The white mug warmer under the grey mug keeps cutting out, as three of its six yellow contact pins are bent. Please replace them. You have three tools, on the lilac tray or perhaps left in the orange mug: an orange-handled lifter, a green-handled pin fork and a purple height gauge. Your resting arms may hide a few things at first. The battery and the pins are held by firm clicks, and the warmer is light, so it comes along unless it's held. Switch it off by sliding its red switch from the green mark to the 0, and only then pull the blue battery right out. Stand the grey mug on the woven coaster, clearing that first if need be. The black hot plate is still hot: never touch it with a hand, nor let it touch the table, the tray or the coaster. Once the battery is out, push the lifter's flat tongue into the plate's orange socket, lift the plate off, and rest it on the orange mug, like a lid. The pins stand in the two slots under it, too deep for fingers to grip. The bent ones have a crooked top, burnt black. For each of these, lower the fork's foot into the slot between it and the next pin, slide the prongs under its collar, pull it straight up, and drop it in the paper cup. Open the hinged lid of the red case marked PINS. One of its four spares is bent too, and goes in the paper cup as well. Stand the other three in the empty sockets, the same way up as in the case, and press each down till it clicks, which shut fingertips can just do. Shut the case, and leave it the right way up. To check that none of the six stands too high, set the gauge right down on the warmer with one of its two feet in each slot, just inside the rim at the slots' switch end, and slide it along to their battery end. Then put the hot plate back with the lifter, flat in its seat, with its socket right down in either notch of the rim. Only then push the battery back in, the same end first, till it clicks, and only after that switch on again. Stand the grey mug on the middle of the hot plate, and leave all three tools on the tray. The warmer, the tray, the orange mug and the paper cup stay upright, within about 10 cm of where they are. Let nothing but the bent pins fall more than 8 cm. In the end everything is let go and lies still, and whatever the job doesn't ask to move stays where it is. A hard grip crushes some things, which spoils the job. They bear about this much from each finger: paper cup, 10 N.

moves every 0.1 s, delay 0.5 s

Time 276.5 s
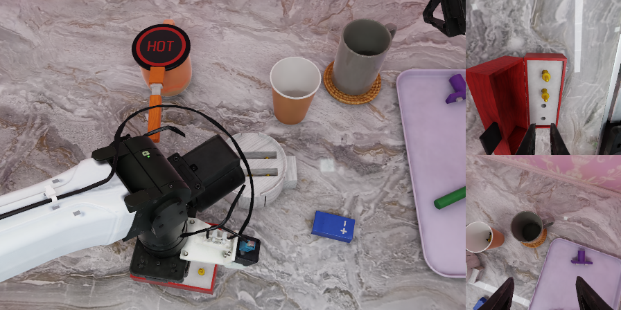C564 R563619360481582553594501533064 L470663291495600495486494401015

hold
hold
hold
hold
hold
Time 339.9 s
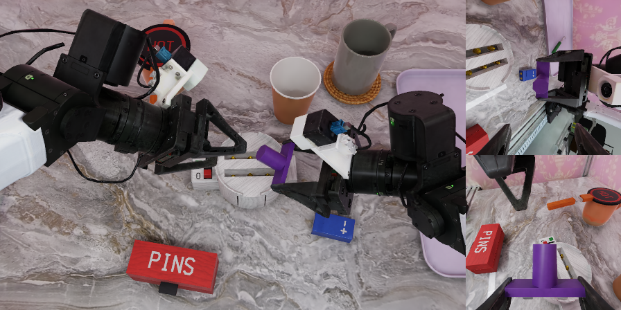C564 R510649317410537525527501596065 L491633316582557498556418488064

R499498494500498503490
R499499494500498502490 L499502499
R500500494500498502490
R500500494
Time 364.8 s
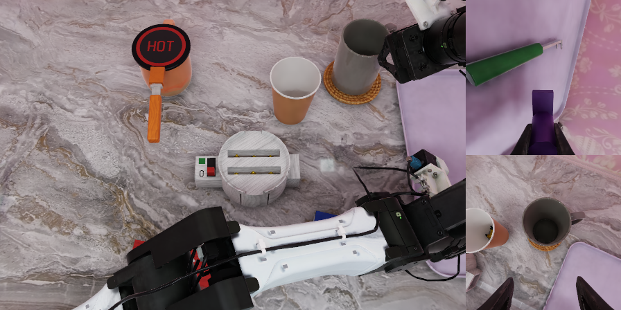C564 R553639358476582552591501542064 L585668304579557523554418518021

hold
hold
L499500500499500500522
L499500500499500500522
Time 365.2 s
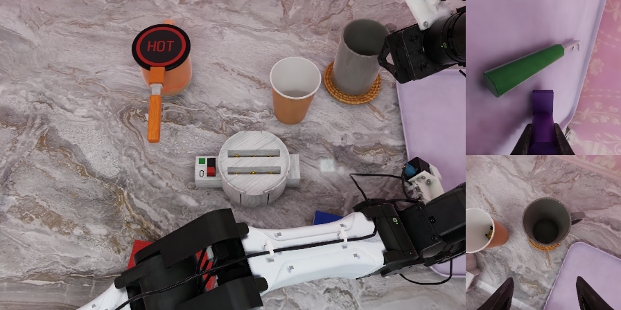C564 R553639358476582552591501542064 L584675304578559523556419518021

L499500500500500500518
L500498500
L501497500
L501496499
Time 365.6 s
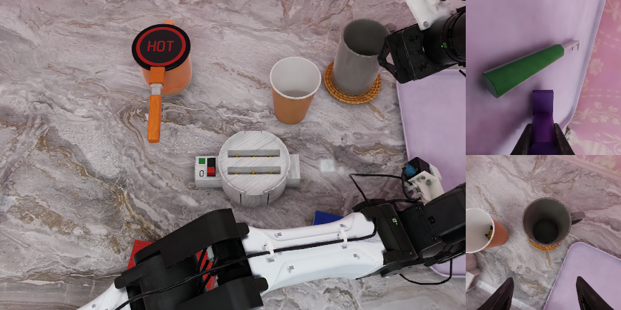C564 R553639358476582552591501542064 L584675304578559523556419518022

L500484499
L499472499
L494458497
L489444495
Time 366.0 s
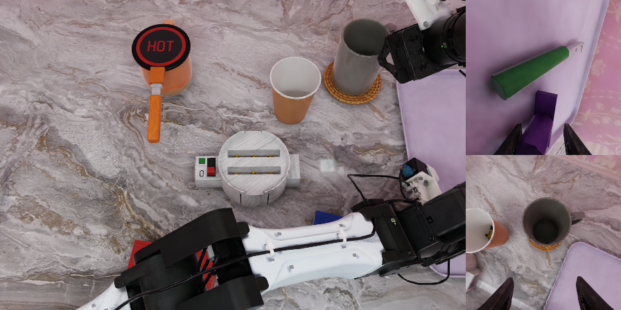C564 R553639358476582552591501542064 L584676304577559523556420519042

L491446496
L481450499503501499500
L470462500505501502500
L463474501505502504500
L461475504508502504500
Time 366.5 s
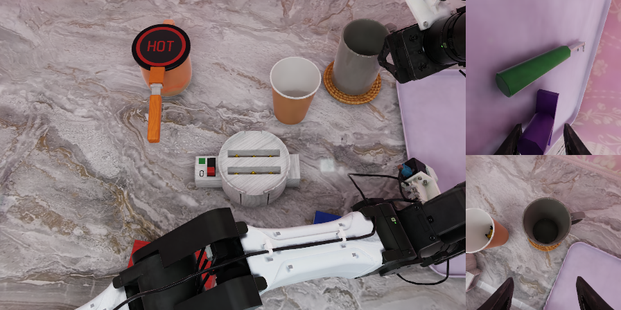C564 R553639358476582552591501542064 L582674304576561523558421519042

L460473506510503504500
L459473506511504504500
L472472506510503501500
L472472507511503501500
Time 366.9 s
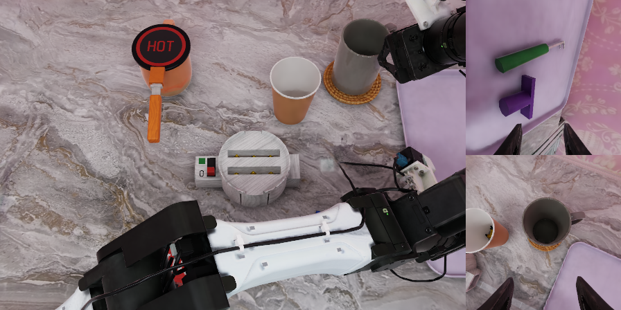C564 R553639358476582552591501542064 L576664303575562523559421518042

L469475507512503502500
L460478507512503504500
L471477508511502502500
L471475509511502502500
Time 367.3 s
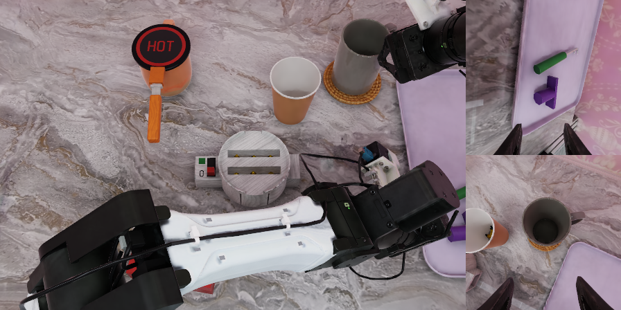C564 R553639358476582552591501542064 L562663304571567524565426514042

L468477507512503503500
L458480506512503505500
L468480507510503503500
L469479508511503503500
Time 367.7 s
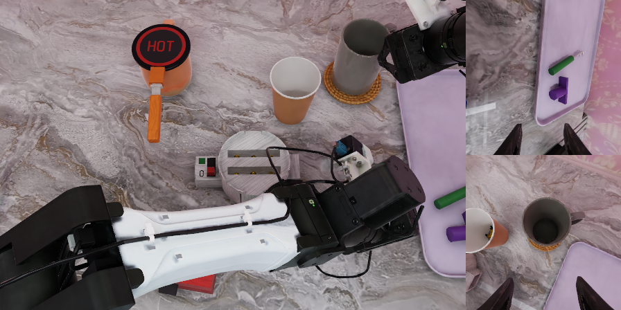C564 R553639358476582552591501542064 L550661305568569526569428508042

L465482507511503505500
L456485505511503507500
L467484506510503505500
R491501498501501501500 L466484506510503505500
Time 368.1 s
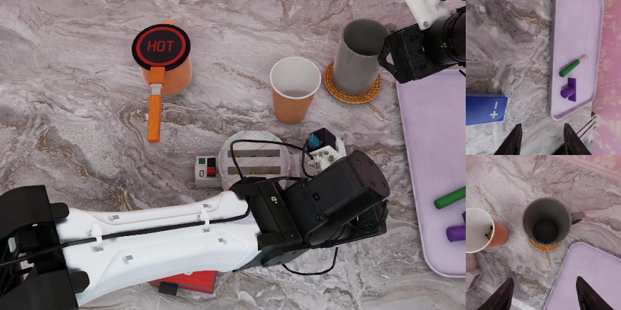C564 R553639358476582552591501542064 L539659306565570529573431501042

R481502496501502501500 L463488505510503507500
R473503494502503501500 L454490504511503508500
R478502493502503500500 L465488505509503507500
R475500493503505500500 L465488505510503507500
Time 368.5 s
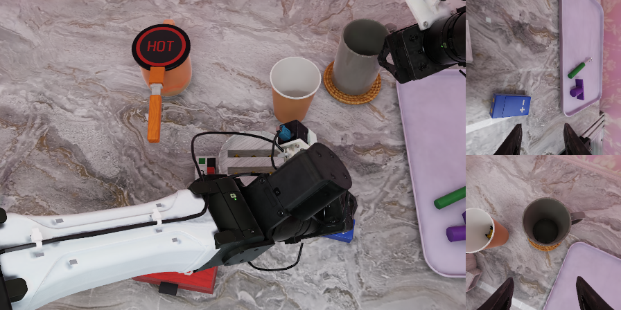C564 R553639358476582552591501542064 L528656307563570533575435495042

R471496493505507501500 L463490504510503508500
R465495492507509501500 L453492503510503509500
R472494493506507501500 L463491503509503508500
R473494495507508501493 L464490504509503507500
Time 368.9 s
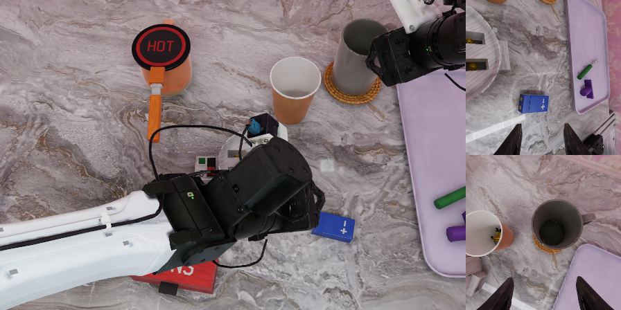C564 R547641357475582551591502542064 L517654309560571536578439489042

R473494496507510501493 L462492503509504509500
R467496493507511501500 L453494503509504510500
R473496494506508501500 L464493502508504508500
R476498496506509501500 L465494501508505508500
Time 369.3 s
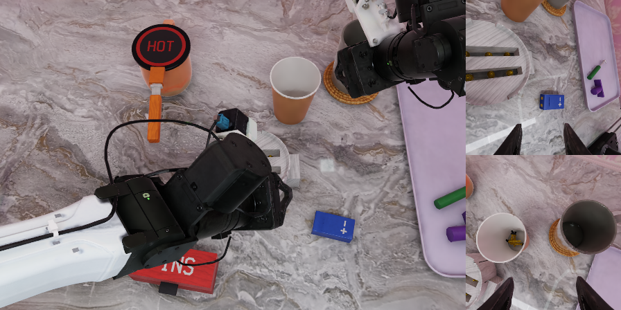C564 R536643354475581553592502540064 L505653310557571540581444484042

R475501496505510500500 L463496500508505509500
R468504494505511500500 L455496500508505510500
R473505495504508500500 L466494499507505508500
R474503498505509500495 L467494498507506508500
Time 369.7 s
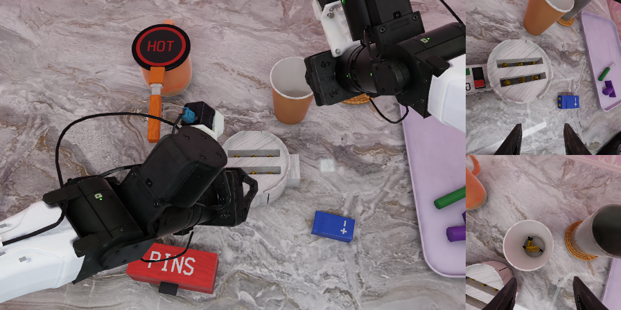C564 R524643352477579557593501536058 L493651313553571545584450479042

R472497501507511501495 L465496498506507509500
R464496501508511501500 L456497498507506510500
R470496500507508502500 L468496497506506508500
R473497500506509502500 L469497496506507508500
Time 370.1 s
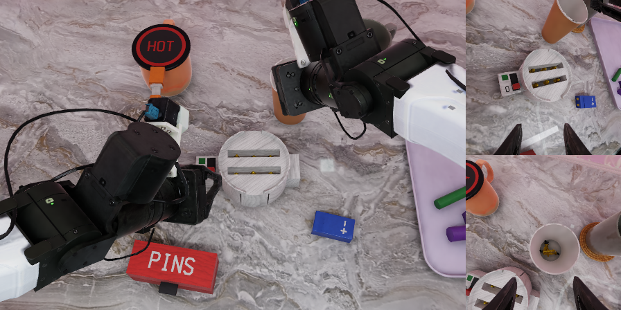C564 R514644348479577560595500532058 L481649315549571550587458475042

R473497500507511501500 L467498496506508509500
R465497499507511501500 L458498498506507510500
R472499496506508500500 L471497496505507508500
R475501495505509499495 L473498495505508508500
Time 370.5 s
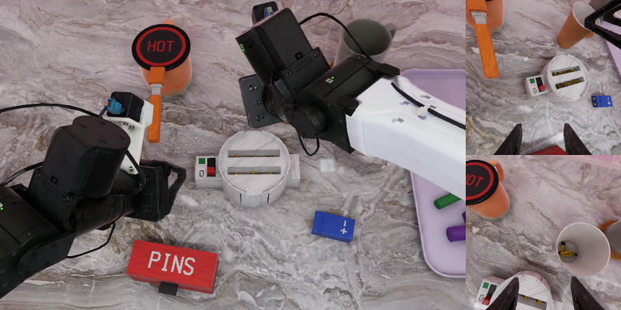C564 R502646346482575563596499528053 L469647316545571555589465472042

R475500496505510499495 L470499494505509508500
R468500496506511499500 L460498496507508509500
R477502494505509499500 L473497496506508507500
R478503492504509498500 L477497495506510507500
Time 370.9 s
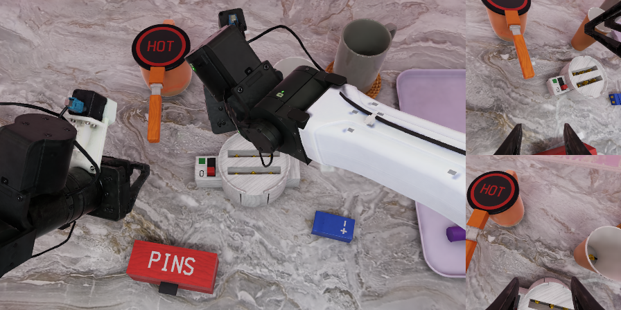C564 R491646345484572568597501523053 L456646318541570559591473469042

R481503494504509498500 L478497495505510507500
R478501497505510498500 L473497496505509507500
R481503495504509497500 L479496496505509506500
R489504494503507496500 L490496495505510504500
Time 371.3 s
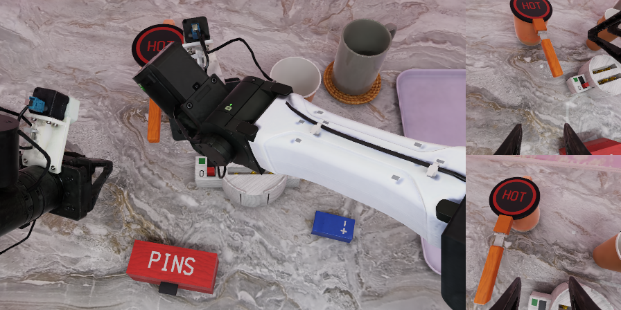C564 R479646343486569571598502518049 L444645319536569563593481468042

R494503496503506496495 L494495496504510504500
R498502497503506496495 L495494497504509503500
R496501498504506497500 L494494497504507503500
R496502497504505496500 L496494498503506502500
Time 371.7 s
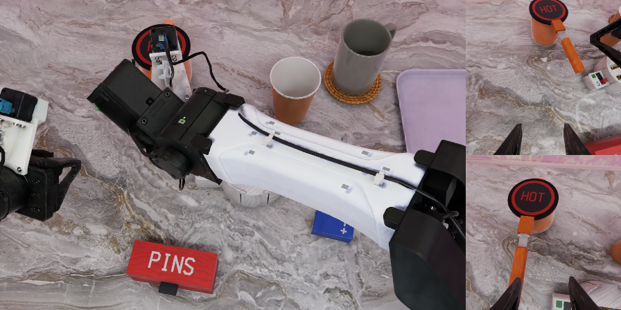C564 R469647342489567573599503513049 L433645320533569565593488465042

R496503496503504496500 L497493499503506502500
R497503497503504496500 L497493499503506501500
R498502498503504496500 L496492500503505501500
R499502498503504496500 L498491500504505501500
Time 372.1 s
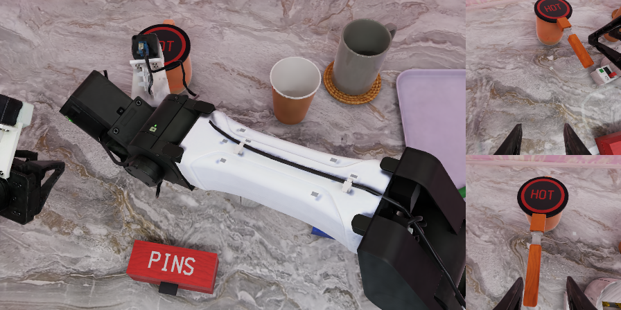C564 R464648341491566574600503509045 L428645319533568566592493461042

R501502498503504496500 L501490500504505501500
R503502498503503496500 L503490500503505501500
R504502499502503496500 L504490500503504500500
R505501499502503496500 L504490500503504500500
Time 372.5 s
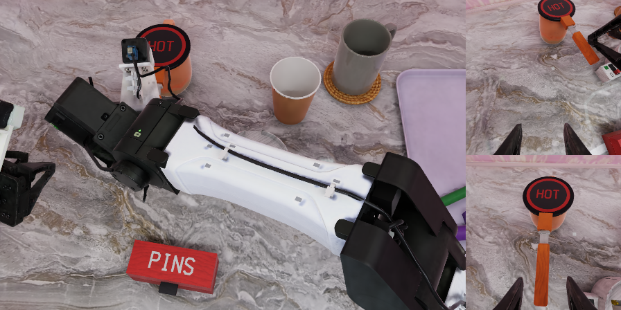C564 R461648340492565575600503508045 L425645319532568566592495460042

R504501499502503496500 L504490500502503500500
R505502499502502496500 L504490500502503500500
R504502499502502497500 L503491501502502500500
R503502499 L503493501
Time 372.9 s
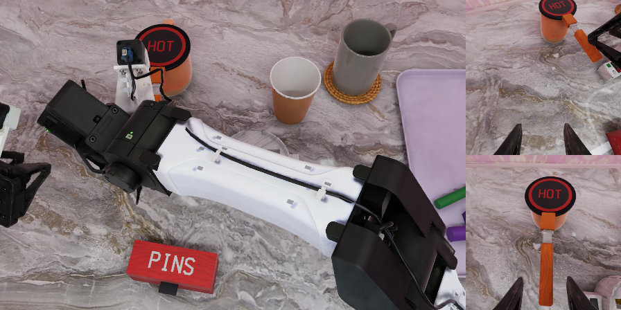C564 R460648340493565576600503507045 L424646319533568566591496459042

R502502499 L502497500
R501503500 L502498499
R501503500 L501498500
R501502500
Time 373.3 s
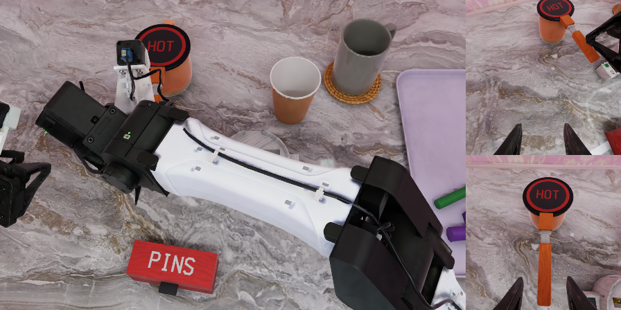C564 R460648340495564576600501505045 L424645319534567566590497457042

R500501500
hold
hold
R499510503502500500500
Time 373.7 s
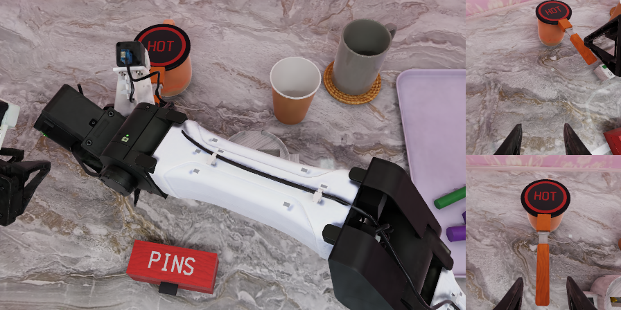C564 R460648340497563577600500504045 L425644319534567566590497457042

R498518505504500501500
R498519505505500501500
R496514508505500502500
R493506511506500503500
R493505511506500503500
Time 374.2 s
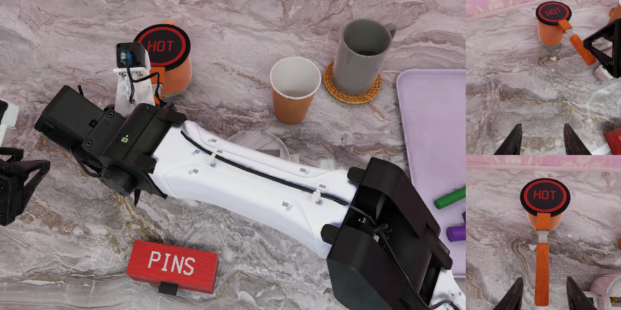C564 R461649340497563577600499504045 L424643319534566567590497457042

R495507510505500502500
R497507508504500501500
R497505508503500501500
R498504509
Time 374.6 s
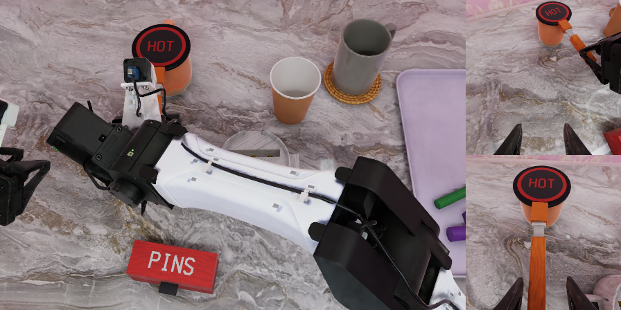C564 R461656340498562578600498503045 L424643319534566567590497457042

R498504511
R499503511
R500501510
R499498508
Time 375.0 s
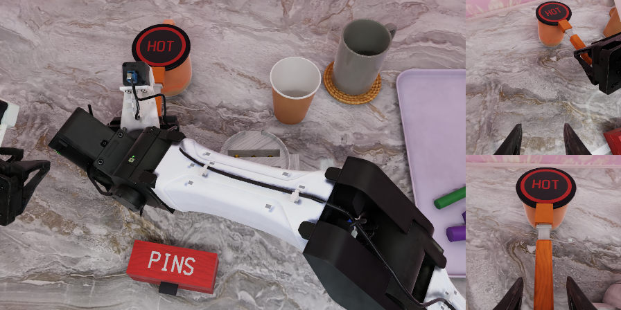C564 R460658342497559581600500503045 L424643319534566567590497457042

R498495506
R498495506
R499496505
R499496504
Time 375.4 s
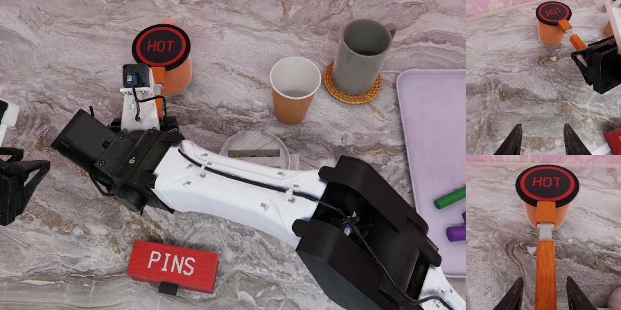C564 R460660343498559581600499503045 L424643319534566566590497457042

R499497502
R499498501
R498498500
hold
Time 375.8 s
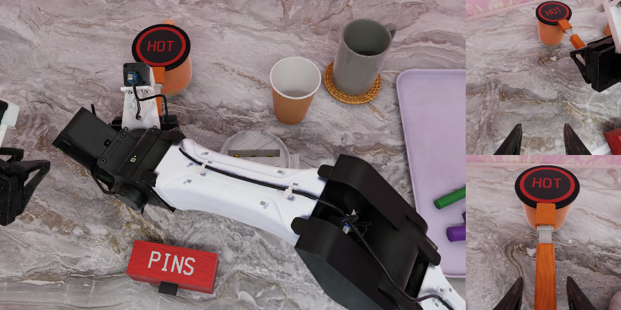C564 R460660344498558581600500503045 L424643319534566566590497457042

hold
hold
R501502499
R501502499
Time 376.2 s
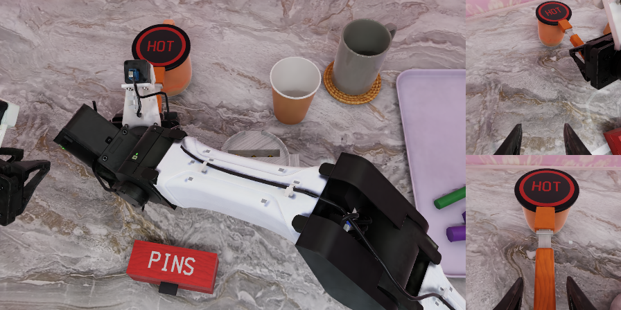C564 R460660345497558582600500503045 L424643319534566566590497457042

R500502499499499500460
R501502499499500500460
R501502499499500500477
R500502499500500500483
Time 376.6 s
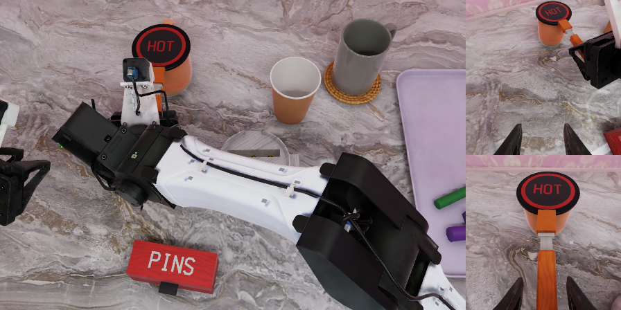C564 R459659345497557582600501503045 L424643319534566566590497457042

R501502499500500500484
R501502499500500500484
R501498499499500499490
R501493499498500499490
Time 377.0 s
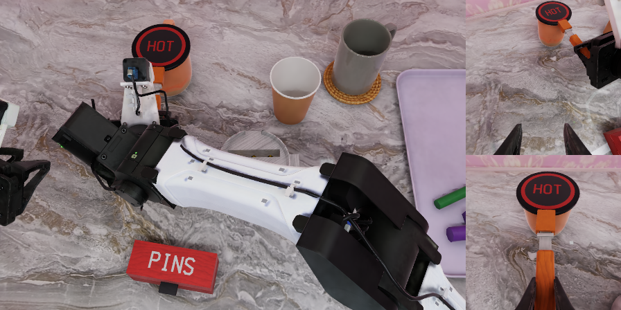C564 R459659345497557582600501503018 L424643319534566566590497457042

R500489500
R500485500497500500490
R499482502
R500479502498500501490
R500476502501501501490
R499472502504501502490
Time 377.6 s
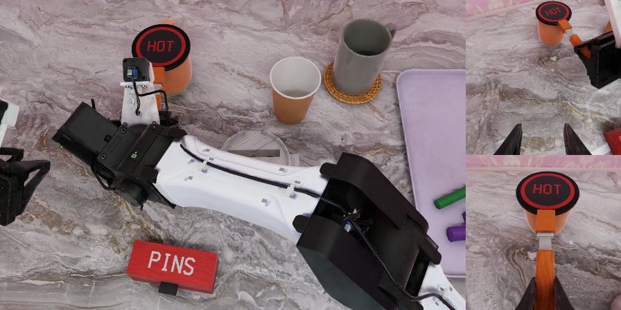C564 R459659345497558581600500504017 L424643319534566566590497457042

R499469503506501502490
R498464502508501503490
R498464503508502503490
R498464504508502504490
